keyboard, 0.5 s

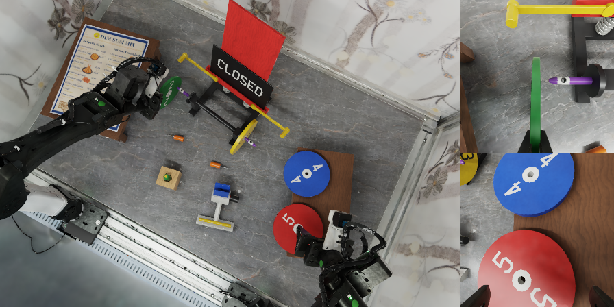R 214 871 -48, -9 80 59, 97 21 -13, 88. L -211 910 333, 35 82 45, 79 -1 -61, 7. Camera 1022, -1 98 18, 100 1 0

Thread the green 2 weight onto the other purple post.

L> d4 f8 w3 x7
